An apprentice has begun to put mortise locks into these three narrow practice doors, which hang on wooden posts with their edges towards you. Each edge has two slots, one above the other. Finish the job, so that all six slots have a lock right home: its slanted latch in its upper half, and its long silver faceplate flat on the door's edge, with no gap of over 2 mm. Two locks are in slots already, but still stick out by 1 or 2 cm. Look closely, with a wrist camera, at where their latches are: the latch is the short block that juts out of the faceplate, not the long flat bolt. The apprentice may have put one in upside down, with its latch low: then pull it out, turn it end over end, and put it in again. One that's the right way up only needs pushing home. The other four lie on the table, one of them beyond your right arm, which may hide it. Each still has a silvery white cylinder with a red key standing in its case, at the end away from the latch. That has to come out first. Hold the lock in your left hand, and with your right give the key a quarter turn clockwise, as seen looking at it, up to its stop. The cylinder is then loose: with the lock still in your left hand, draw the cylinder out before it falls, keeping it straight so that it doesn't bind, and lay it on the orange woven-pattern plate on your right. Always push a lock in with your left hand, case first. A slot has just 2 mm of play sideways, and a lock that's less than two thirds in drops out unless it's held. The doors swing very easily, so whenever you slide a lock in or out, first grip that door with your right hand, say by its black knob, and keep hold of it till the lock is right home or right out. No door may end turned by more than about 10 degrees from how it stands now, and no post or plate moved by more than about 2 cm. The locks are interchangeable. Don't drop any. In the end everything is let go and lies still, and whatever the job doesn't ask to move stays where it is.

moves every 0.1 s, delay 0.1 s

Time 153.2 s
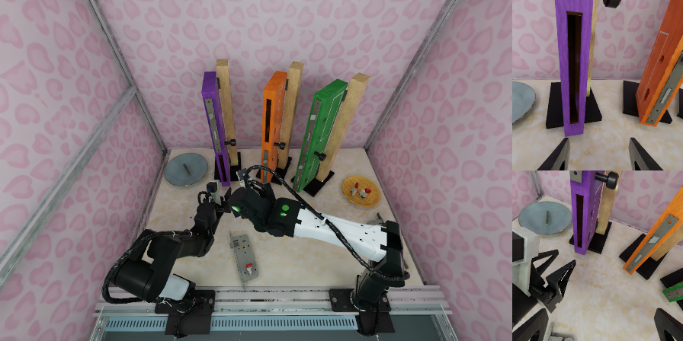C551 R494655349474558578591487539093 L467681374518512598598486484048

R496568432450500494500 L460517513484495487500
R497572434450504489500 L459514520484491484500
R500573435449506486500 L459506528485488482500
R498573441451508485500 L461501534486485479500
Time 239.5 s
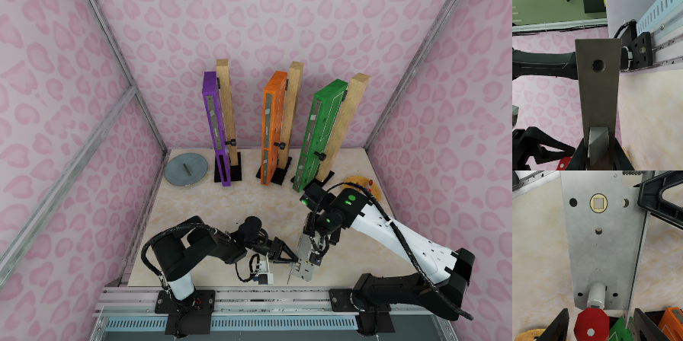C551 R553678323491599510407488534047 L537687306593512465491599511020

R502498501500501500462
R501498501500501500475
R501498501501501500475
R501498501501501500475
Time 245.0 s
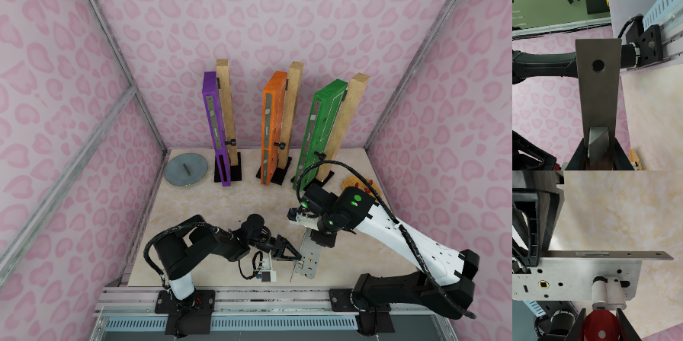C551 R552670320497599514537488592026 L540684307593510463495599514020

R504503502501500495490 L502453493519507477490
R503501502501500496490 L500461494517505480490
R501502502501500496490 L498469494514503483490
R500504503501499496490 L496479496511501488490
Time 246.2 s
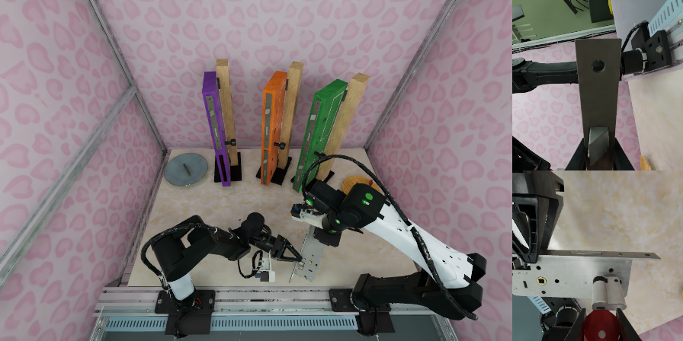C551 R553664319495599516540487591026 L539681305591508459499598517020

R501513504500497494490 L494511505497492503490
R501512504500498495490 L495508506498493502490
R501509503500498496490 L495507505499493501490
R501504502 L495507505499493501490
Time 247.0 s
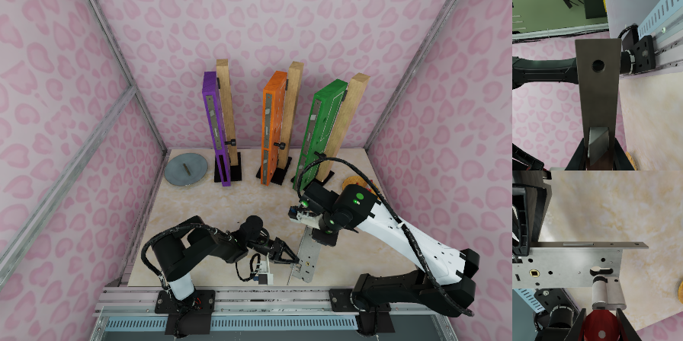C551 R553667320500599516538485591026 L538686305592512462493599513020

L500495502502499498490
L500497500
L499498500
hold
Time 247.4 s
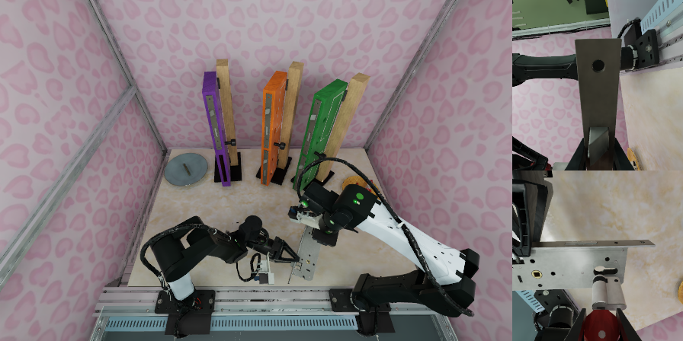C551 R553667320500599516537485592026 L538685306593511464494599514020

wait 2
R502493497499501501490
R503487494
R507472508505508510490
R509457523511516519490
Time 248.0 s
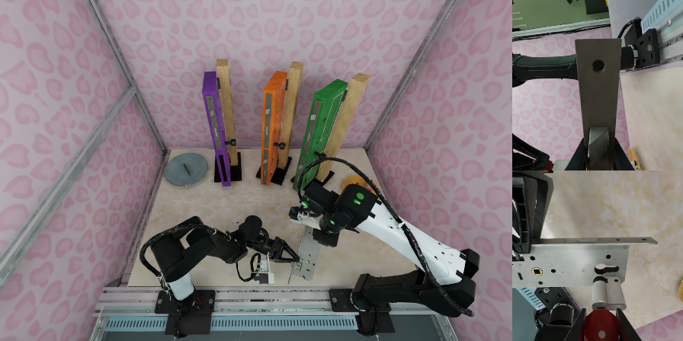C551 R554666320500599516537485592026 L538684306593511464494599515020

R526459544513530521490
R539466558513540520490
R546484566507545515490
R544495570502546513490
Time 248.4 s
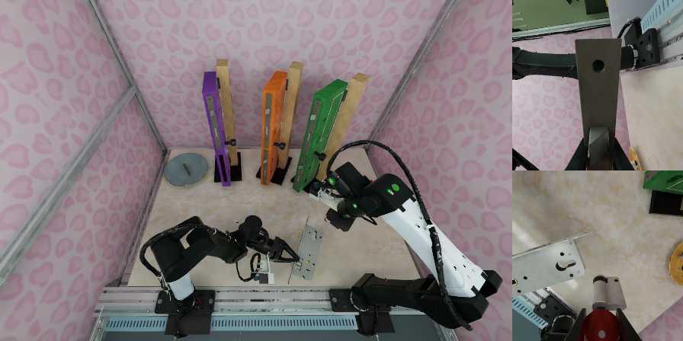C551 R565657332493596528567484572026 L538684306593511464495599515020

R543503572499544512490
R544507573498544512490
R547510569498544511490
R550510567498544511490
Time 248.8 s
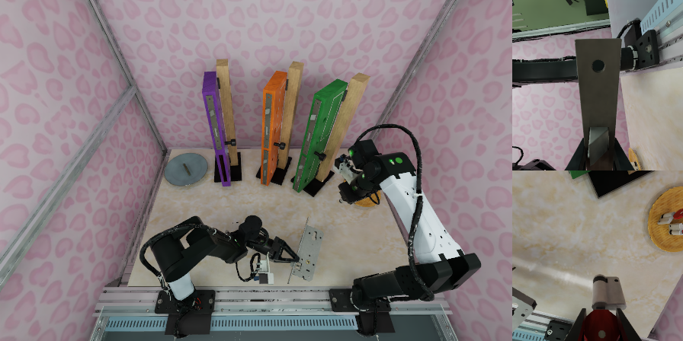C551 R582661353501597523594492532026 L538685305593511464494599515020

R551514564498544511490
R553517562498544510490
R553522559499544510490
R553526557499545509490
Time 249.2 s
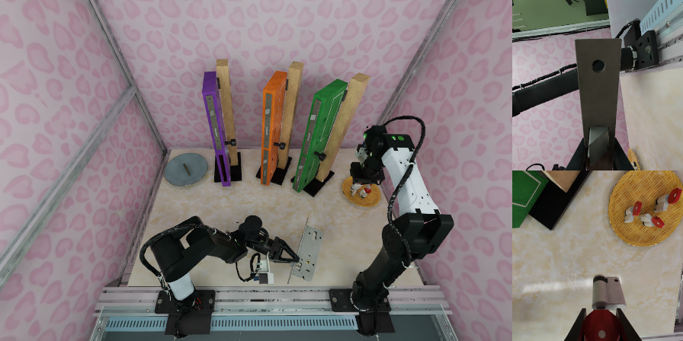C551 R600668374504599516599498487026 L538685305592511464494599515020

R551531554499546508490
R550535553500547508490
R545538556505545507490
R541538559509542506490
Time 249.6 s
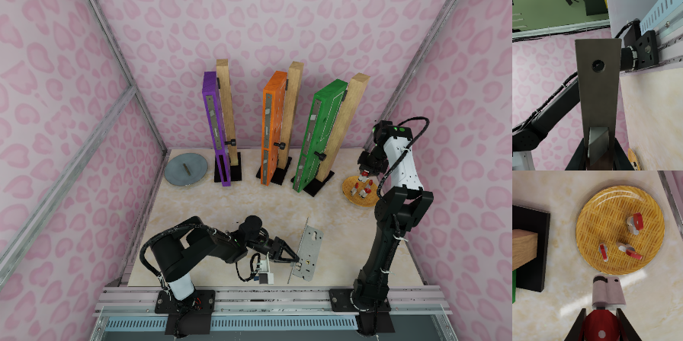C551 R617680393504599512584503446026 L538685305592511464494599515020

R528538543508530505490
R517538528506520503490
R508534510502511503490
R506528508503507502490
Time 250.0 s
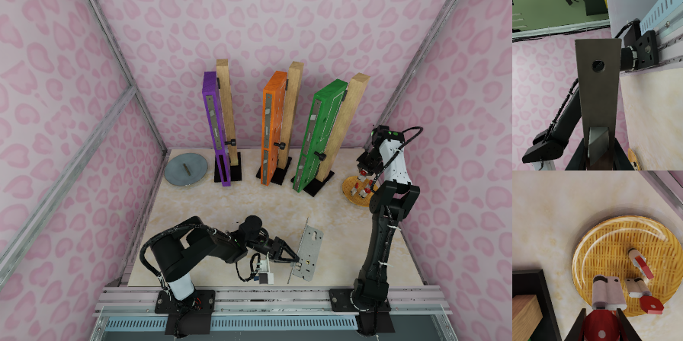C551 R624697404504599511566505425026 L538685305592511464494599515020

R506516509506505501490
R505512507506504501490
R504502504505503501490
R504497503505503501490
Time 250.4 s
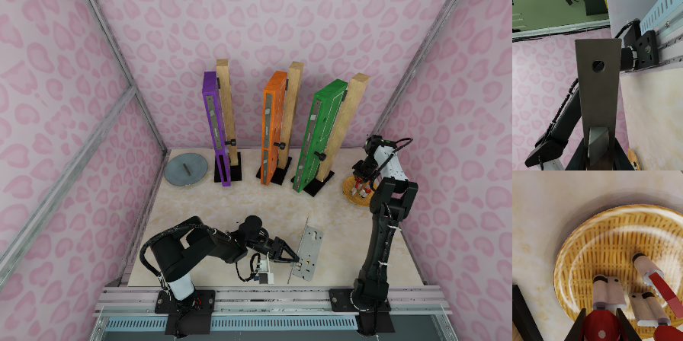C551 R624708403503600507564503423026 L538685305592511464494599515020

R504496503504502501490
R504496503504502501490
R505496503503502501490
R505497503503502501490
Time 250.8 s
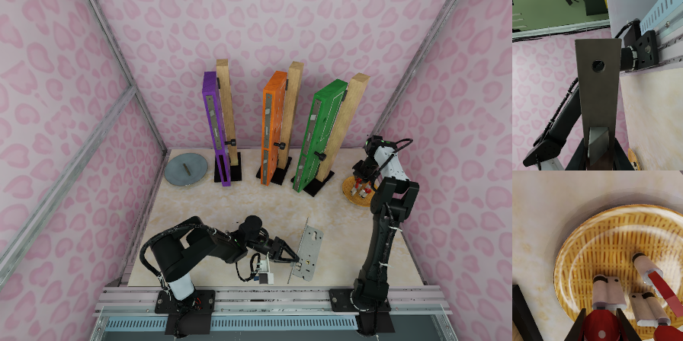C551 R624708403504600508564504423026 L538685305592511464494599515020

R504497504503502501490
R504496504503502501490
R505497504503502501490
R505497503503502501490
R504497503503502500490
R501497502
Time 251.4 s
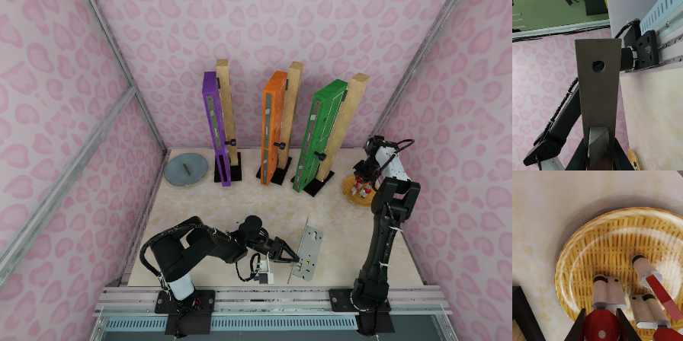C551 R625707403502599510562506422026 L538685305592511464494599515020

R499497501
R499497500
R499497500
R498498498
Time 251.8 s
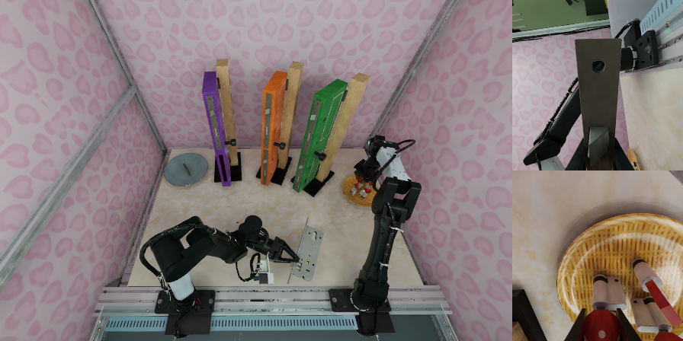C551 R625707404503599511562507422026 L538685305592511464494599515020

R498498498
R498498498
R498498498
R499498498
R499498498
R499498498
R499498498
R500498498
R501498499
R501498500
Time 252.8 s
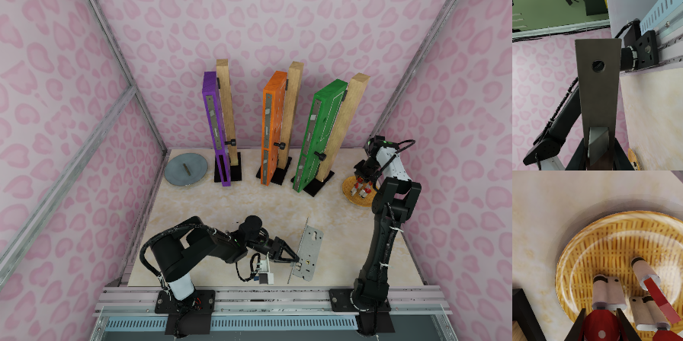C551 R625707403502599510562507421026 L538685305592511464494599515020

R501498501
R501498502
R501498501500500500519
R501499501500500500519
R501498502501500500517
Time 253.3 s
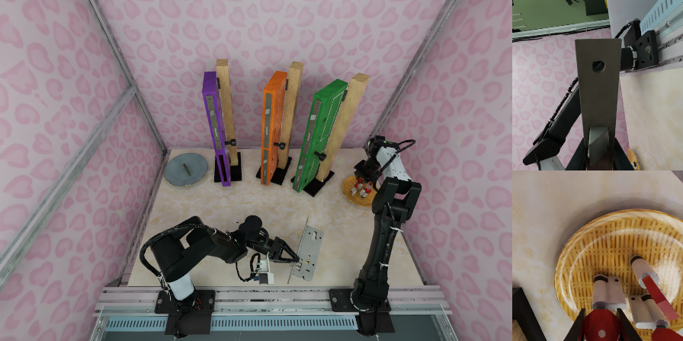C551 R625707403502599510561507421034 L538685305592511464494599515020

R501499503
R500499503
R500500503
R498492497499499500500 L497501505496494503490
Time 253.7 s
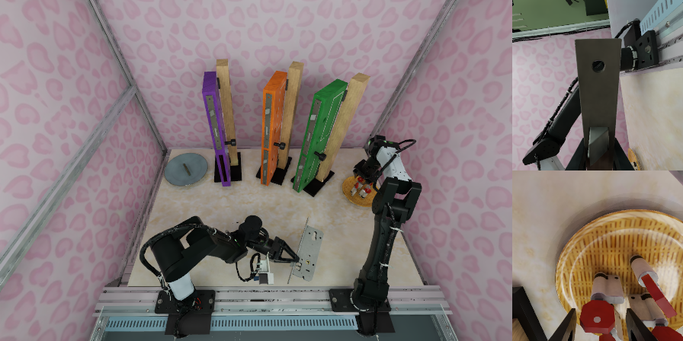C551 R625707403502599511562507421043 L538685305592511464494599515020

R496485492497498501500 L494502511493489507490
R491465494503496499500 L485500517489483509490
R487448497509493497500 L477502521487479511490
R474437486513489495500 L470507522484477512490
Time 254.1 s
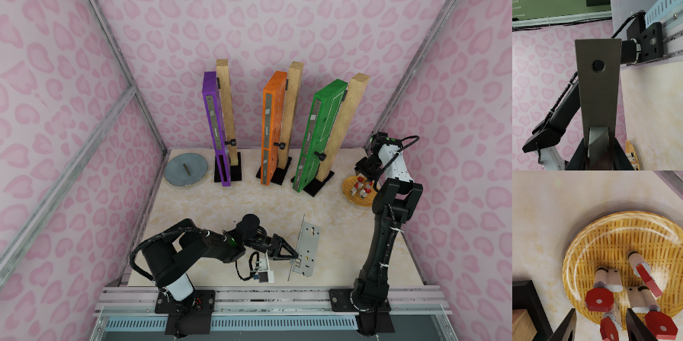C551 R625700403503599513562509422043 L536681308595511471491599511020

R461434476514484493500 L468510523481476513490
R449444466514480492500 L465512524479475513490
R446453468516478490500 L461513525477474513490
R443466468516476488500 L455514526474471512490
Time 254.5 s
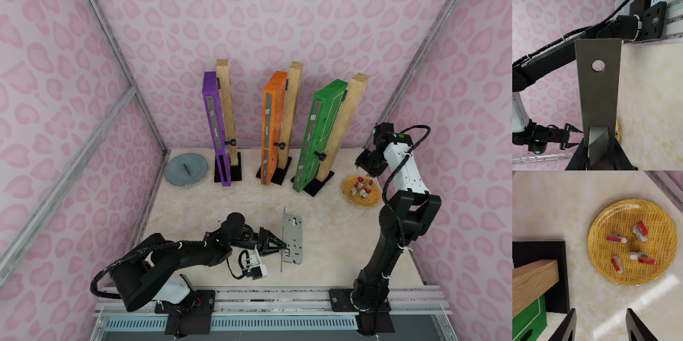C551 R612675393506595530574516434043 L525678315598516491484599495020

R441473470517474486500 L451515527471469511490
R437479473520471484500 L445517527466465508490
R434481476522469482500 L441519528462462505490
R429483483525467480500 L436520529459458500490
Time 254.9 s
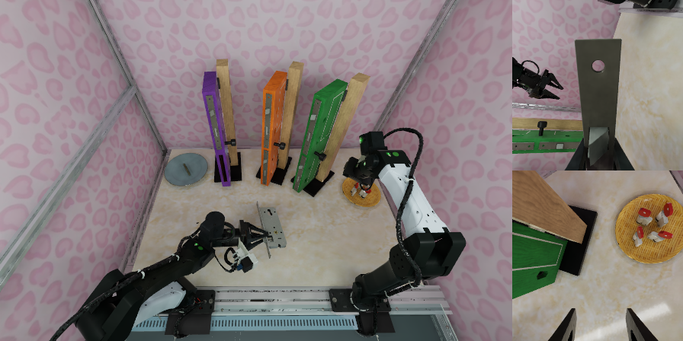C551 R591664377505587549591516462043 L509675324596520518486594470020

R426482490527466480500 L434520530457455496490
R422483499528467481500 L435517532458453490490
R419483506528468482500 L436515533460451486490
R417480513528471484512 L439511535464451481490
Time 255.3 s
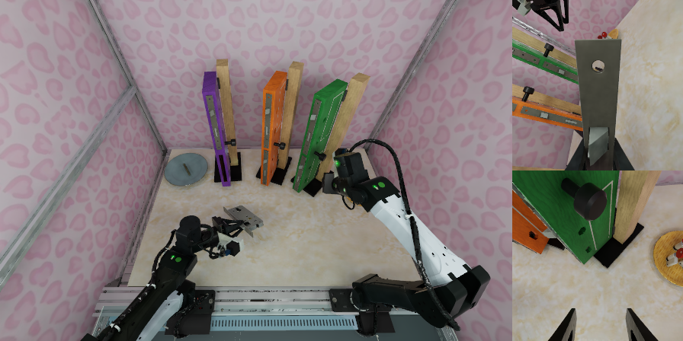C551 R564657367494572569600504505043 L488673333582523553515580442020

R415477516529473487512 L440505538468451477490
R412476519528475490507 L442496543474450473490
R407479520527475492500 L442485546480449471490
R405481525527476493500 L443472552488448467490
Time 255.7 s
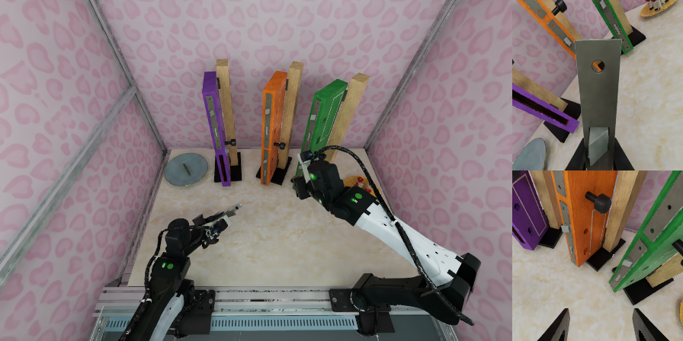C551 R537650367475554581592488536055 L471675341556528578558554439020

R404474528529476496500 L443460556496446465490
R407467537532478498500 L446454562505444462490
R408465541534478500500 L450449566513442460490
R418477550534480498500 L469458561515451467490
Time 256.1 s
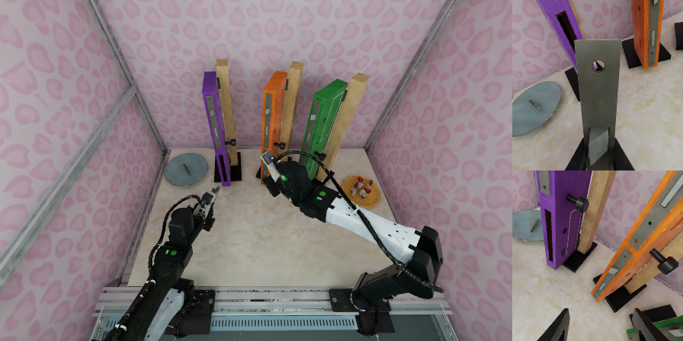C551 R510647373459538583579470553055 L457676355520534592592525471020

R427490555532481496500 L485467554515461473490
R448500550525487497500 L494467540516473481490
R466503544517492498500 L498468530516482487490
R482496532512496501500 L496469520514487492490
